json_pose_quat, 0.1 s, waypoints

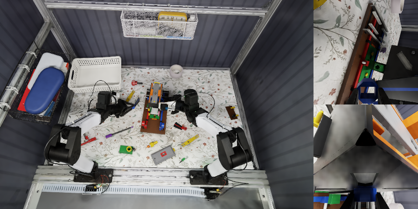R 382 -63 156, 50 77 -41, 70 -8 71, 27. L 366 129 101, 43 -73 -53, 24 -48 85, 26. Camera -100 -15 981, 48 -1 -88, 2 -100 2
{"right": {"position": [0.382, -0.063, 0.156], "rotation": [0.029, -0.492, -0.679, -0.544], "gripper": 0.027}, "left": {"position": [0.366, 0.129, 0.101], "rotation": [0.463, 0.848, 0.218, 0.137], "gripper": 0.026}}

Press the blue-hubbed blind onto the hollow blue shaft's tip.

{"right": {"position": [0.381, -0.064, 0.156], "rotation": [0.031, -0.489, -0.680, -0.545], "gripper": 0.000}, "left": {"position": [0.384, 0.102, 0.140], "rotation": [0.645, 0.743, 0.130, 0.122], "gripper": 0.000}}
